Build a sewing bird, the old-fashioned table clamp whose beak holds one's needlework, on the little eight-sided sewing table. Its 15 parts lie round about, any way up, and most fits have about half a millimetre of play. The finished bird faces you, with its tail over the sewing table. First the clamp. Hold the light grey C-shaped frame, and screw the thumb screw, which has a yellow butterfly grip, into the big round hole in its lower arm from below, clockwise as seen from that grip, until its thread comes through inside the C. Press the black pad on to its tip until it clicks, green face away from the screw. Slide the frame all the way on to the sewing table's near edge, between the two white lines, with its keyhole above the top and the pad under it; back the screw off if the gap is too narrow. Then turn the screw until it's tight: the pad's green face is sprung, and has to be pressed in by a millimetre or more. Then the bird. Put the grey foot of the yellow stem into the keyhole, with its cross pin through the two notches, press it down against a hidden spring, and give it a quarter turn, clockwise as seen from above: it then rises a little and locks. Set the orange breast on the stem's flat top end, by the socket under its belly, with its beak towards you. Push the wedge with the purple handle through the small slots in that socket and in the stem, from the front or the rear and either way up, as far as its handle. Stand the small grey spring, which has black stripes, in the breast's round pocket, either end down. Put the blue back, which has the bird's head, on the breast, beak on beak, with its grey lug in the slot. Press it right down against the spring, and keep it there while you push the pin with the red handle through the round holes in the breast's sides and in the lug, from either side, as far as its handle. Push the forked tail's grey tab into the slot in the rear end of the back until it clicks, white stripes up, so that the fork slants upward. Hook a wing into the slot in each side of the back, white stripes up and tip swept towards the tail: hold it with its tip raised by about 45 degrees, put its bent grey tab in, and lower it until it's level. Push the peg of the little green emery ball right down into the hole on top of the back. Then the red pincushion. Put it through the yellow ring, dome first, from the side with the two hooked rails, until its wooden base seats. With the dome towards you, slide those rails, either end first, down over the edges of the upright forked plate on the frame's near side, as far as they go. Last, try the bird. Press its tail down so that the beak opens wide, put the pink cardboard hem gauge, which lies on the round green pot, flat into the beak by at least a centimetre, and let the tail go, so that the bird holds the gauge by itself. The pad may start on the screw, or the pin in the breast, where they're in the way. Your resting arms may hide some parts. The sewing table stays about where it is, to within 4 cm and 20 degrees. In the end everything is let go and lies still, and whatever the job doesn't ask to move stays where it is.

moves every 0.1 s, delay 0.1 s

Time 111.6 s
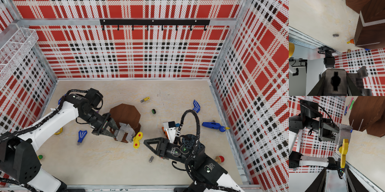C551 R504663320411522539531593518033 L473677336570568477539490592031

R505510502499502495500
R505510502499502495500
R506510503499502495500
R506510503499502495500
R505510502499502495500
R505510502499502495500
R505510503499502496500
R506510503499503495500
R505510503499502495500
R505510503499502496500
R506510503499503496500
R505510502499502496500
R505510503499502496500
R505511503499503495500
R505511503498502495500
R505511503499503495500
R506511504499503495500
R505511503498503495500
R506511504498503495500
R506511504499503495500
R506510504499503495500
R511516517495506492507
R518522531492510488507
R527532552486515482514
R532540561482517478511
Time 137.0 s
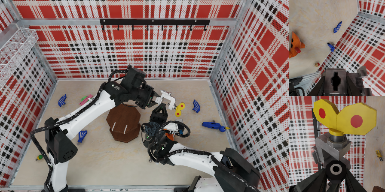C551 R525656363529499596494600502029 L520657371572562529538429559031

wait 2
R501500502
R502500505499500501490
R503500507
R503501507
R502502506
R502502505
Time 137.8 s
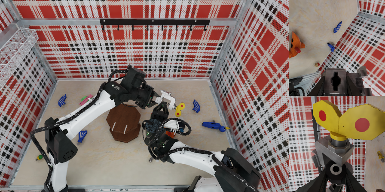C551 R526656365530500595493600502029 L520657371572562529538429559031

R501502504
R501501503
R501501502
R502501502
R503501502
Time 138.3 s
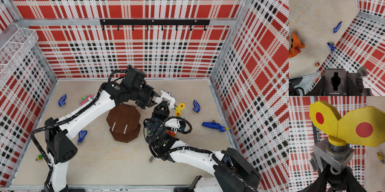C551 R527656366530501596493600502029 L520657371572562529538429559031

R503501502
R503501501
R503501501
R503501501
R504501501
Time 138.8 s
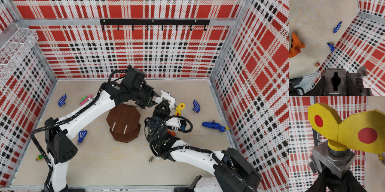C551 R528656368530501596493600501029 L520657371572562529538429559031

R503501500
R502501499
R501501498
R501501498
R501501498
R501501498
R501501498
R501501498
R501501498
R501501498
R501500498
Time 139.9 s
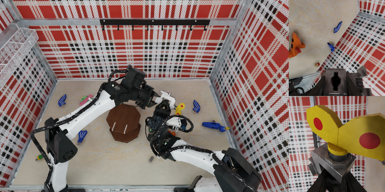C551 R529657368529501596493600501029 L520657371572563529538429559031

hold
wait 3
R502500499
R503500499
R503500498
R503500498
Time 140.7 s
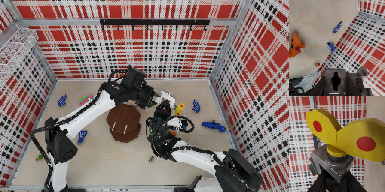C551 R529657367528501596493600501029 L520657371572563529538429559031

R504500498
R504500498
R505500498
R506500498500502499490
R507500498
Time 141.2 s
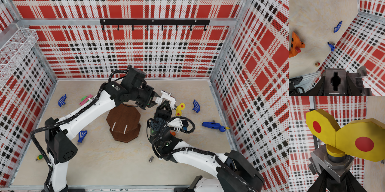C551 R529657367527501596493600501029 L520657371573563529538429559031

R507500498500503499490
R507500498500503499490 L499499501
R507500499499504499490 L498499502
R506500499499504499490 L498499502
R506500499499504499490 L498499502
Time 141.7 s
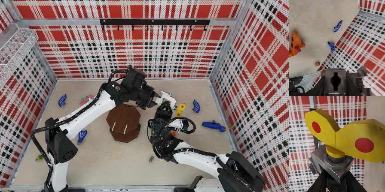C551 R529657366526501596493600501029 L521657370573563528538429559030

R506500499500504499490 L498499502
R506500499500504499490 L498499502
R506500499500504499490 L498499502
R506500499500504499490 L498499502
R506500499500504499490 L498499502
R506500499500504499490 L498499502
R506500499500504499490 L498499502
R504500500 L499499501
R503500500
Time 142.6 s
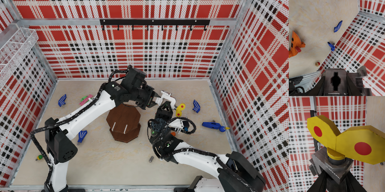C551 R530657366528501596494600501029 L521657371573563528538429559031

R503500500
R503500500
R503500500
R503500500
R503500500
R502500500
R502500500
R502500500
R502500500
R502500500
R502500500
R502500500
R502500500500501500514
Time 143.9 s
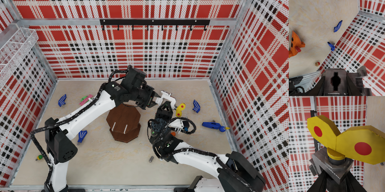C551 R530657366529500596494600501029 L521657371573562528538429559031

R502500500500501500508
R502500500500501500507
hold
hold
hold
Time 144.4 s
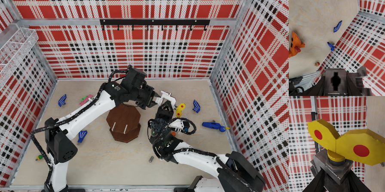C551 R531656366530500595493600502037 L521657371573562529538429559031

hold
R496501491
R494501484
R493501478
R494500482
R493498485 L501498501
R490500488499496500500 L503497499
R487502488498494499500 L506497495
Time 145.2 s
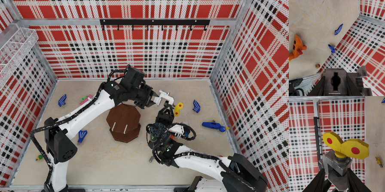C551 R532656359535500594493600503037 L518658372570564531538430560031

R487502489498494499500 L507496494500503498490
R487503489499494500500 L507496494500502498490
R486503490499494500500 L507497494500502498490
R486503490499493500500 L508496494500503498490
R487502492499493500500 L508496494500503498490
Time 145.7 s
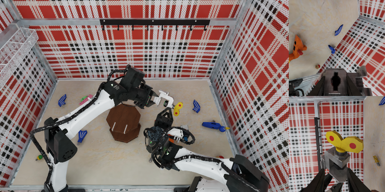C551 R530656356536500593494600502037 L518658372570564531538430560031

R488502495499493501500 L508496494500503498490
R489503498499493500500 L508495494500503497490
R488503499499493500500 L508495495501503497490
R488502499500493500500 L509495495501503497490
R488502499500492500500 L509495495501503497490
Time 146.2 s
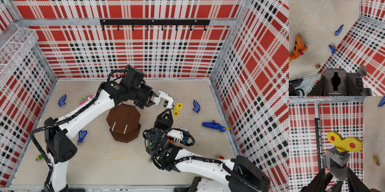C551 R531656354537500593494600502037 L518658372570565530538430561030

R487502500499492500500 L508495495501503497490
R487501500499492500500 L509495495501503497490
R486500500499492500500 L509495495501503497490
R486499500500492501500 L508495495501503497490
R486499500500492501500 L508495495501503497490
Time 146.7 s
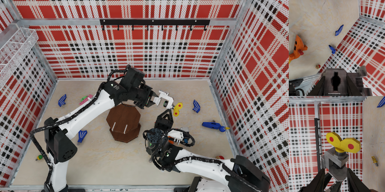C551 R531657354537500593495600502037 L518658372570565530538430561030

R486499500500492502500 L509495495501503497490
R486499500500492502500 L509495495501503497490
R486499500500492502500 L509495495501503497490
R486499500500492501500 L509495495501503497490
R486499500500492501500 L509495495501503497490
R488499500500493501500 L508495496501502497490
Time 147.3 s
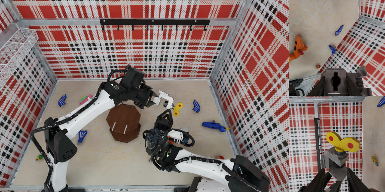C551 R530657354536500593495600502037 L518658372570565530538430561030

R489499501500493501500 L506495497501502497490
R489499501500493501500 L506495497500502497490
R489499501500493501500 L505497497
R489499501500493501500 L505497496
R490499501500494501500 L505497497
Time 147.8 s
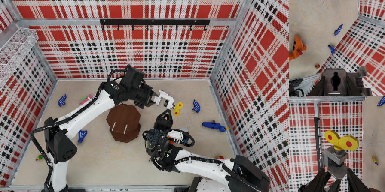C551 R530657354535500594494600502037 L518658372571564531538430560030

R491499501500495501500 L504497497
R494499500500496501500 L504497497
R495499500 L505497497
R496499500 L504497497
R496499500 L504497497
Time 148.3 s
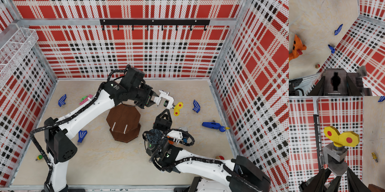C551 R529657354532500595494600502037 L518658372571564530538430560030

R496500500 L504497497
R496500500 L505497497
R489504498497491501500 L492490504501501494490
R482509497493483502500 L479482511503501489490
R471517494488471504500 L459470521505500481490
R462524492484462506500 L443459533507499475490
R454531490481455506500 L435457532511501473490
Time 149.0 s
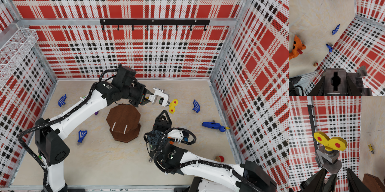C551 R524658353511508599490599493037 L506653377577555533527425561030

R450537488478452505500 L435461524514504473490
R450542486477451504500 L443487495516511482490
R450542484477451504500 L450510472518516491490
R449539480478451505500 L458528453519520500490
R449535477479450507500 L461536447521521505490
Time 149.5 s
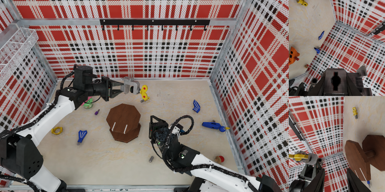C551 R509670350458530586494593464037 L475651379585535540513413548030

R448532475480450507500 L461540447525522507490
R449530474481449507500 L459544447528523509490
R451522474484451509500 L470541449533527510490
R453509475487452512500 L483537450537532510490
R458494480492459514500 L498530453538536509490
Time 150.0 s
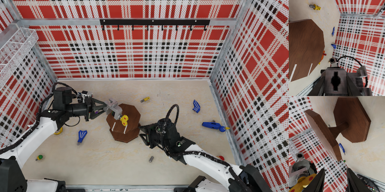C551 R495688344422549540515576437037 L458664362588534534533406509030

R464487484496465514500 L506527454538538508490
R476484489501476511500 L511524456537538507490
R485484494503485509500 L514523457535538506490
R492485498505492507500 L515523459533538506490
R494486502505495505500 L516521460532538505490
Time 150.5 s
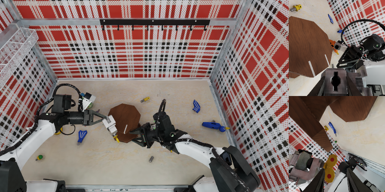C551 R487687339411543514525573437037 L460670350592536515538426445030

R495488504505497504500 L516517460532538504490
R496489505505497504500 L515516459531537504490
R496489505505498504500 L514516459530537504490
R496489505505498504500 L513518460529536506490
R496489505505498503500 L511521463529534507490
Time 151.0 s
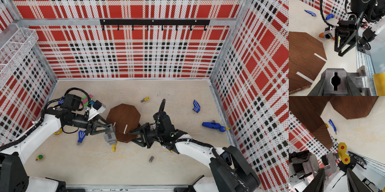C551 R487687339410542513525574437037 L466672341590544496510471405030

R496490505504498503500 L510522464529533508490
R496490505504498503500 L508526479519526507490
R496490505504498503500 L507527493510518505490
R496490505504498503500 L505525502500511503490
R496490505504498503500 L504525503494507502490
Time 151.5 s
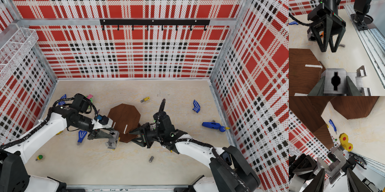C551 R487687339410542513525574438037 L469677337583554489483506402030

R497492505504499503500 L503518498491505501490
R498495504503499502500 L502512494491503501490
R499498502 L501509491490502500490
L501509490489502500490
L501509489488502500490
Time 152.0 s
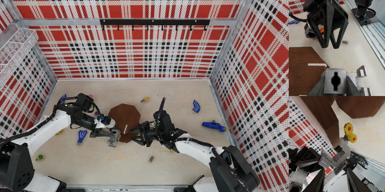C551 R486685340409540513525576440037 L470680340583555489481509402030

L501509488488502500490
L501509488488502500490
L501509488488502500490
L501509488488502500490
L501509488488502500490
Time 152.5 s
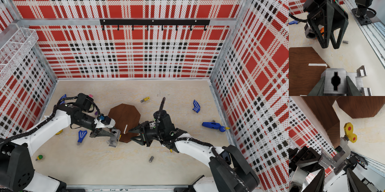C551 R486685340409539513525577441037 L470680340583555489481509402030

L501508488488502500490
L501506489489502500490
L501501490492502499490
L501498491494502498490
L502497492495501498490
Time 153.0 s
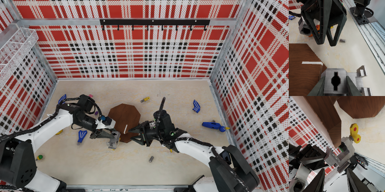C551 R486684340409539513524577441037 L469683339581556485480503402030

L502497493495501498490
L502497493495501498490
L502497493495501498490
L502497493495501498490
L502497493495501498490
L502497493495501498490
L502497493495501498490
L502497494495501498490
L501498496496501498490
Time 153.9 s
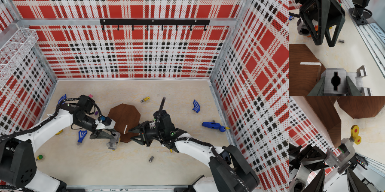C551 R486684340409539513524577441037 L470682337582555483479501402030

L501499498
hold
hold
hold
R500501497507499496491
R500502495514498493491
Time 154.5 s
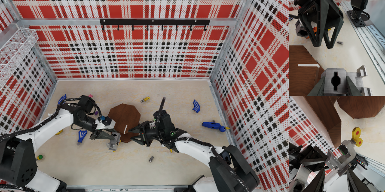C551 R486685340409539513525577442033 L470682337582554482479499402030

R501504491526496486482
R502504487535494482486
R504506486541493477484
R507511488543492474490
R508517490542492471491
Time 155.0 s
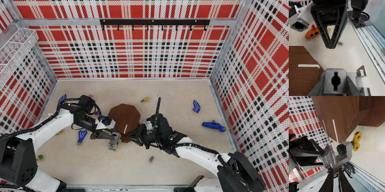C551 R484683335414547522543588480002 L470682337582554482479499402030

R510520492542492469500
R510521493542492469500
R510519494543491468500
R509520496543491468500
R510521497543491467500
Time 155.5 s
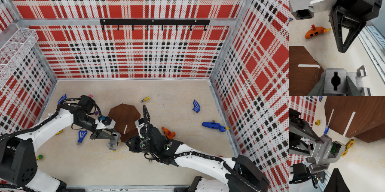C551 R481687330426557536567567531000 L470682337582554482479499402030

R510523499542491466500
R508524501542492466500
R507524503542492465500
R506521503541491465500
R505517504541491465500
